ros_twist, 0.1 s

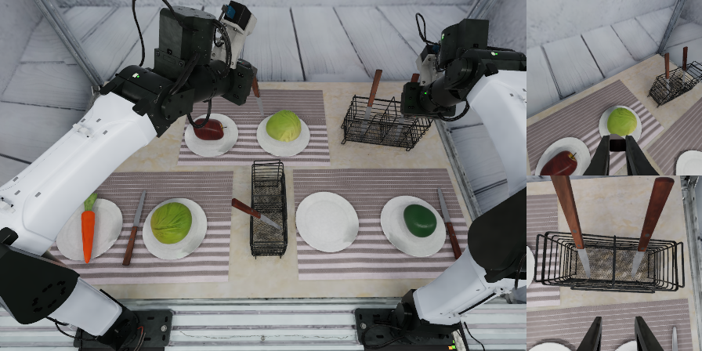R 448 -346 206, 48 -6 -88, -10 -100 1, 29. L 443 28 324, 72 -51 -47, -57 -82 2, 16. Camera 1 4 712, 47 -1 -88, -1 -100 0

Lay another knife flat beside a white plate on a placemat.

right_twist: {linear: {x: 0.065, y: 0.037, z: 0.013}, angular: {x: -0.04, y: -0.12, z: -0.04}}
right_gripper: {position: 0.029}
left_twist: {linear: {x: 0.077, y: 0.021, z: -0.073}, angular: {x: -0.01, y: -0.09, z: 0.23}}
left_gripper: {position: 0.011}
